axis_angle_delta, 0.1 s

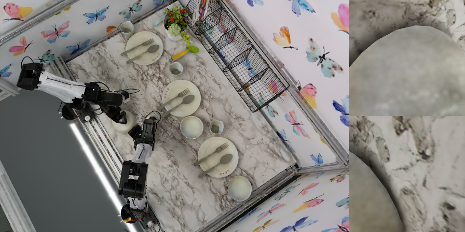R 164 37 12, -20 65 -74, 19 -71 -68, 0. L 139 126 49, 10 -43 -90, 28 -86 44, 92. Camera 197 -303 1445, 13 20 -97, 84 -54 0

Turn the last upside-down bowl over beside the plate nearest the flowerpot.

right position: -0.3 0.1 -0.4; rotation: -0.92 -0.32 0.23 1.1
left position: 1.2 -2.0 2.1; rotation: -0.83 -0.53 -0.18 6.5; gripper: 9.3
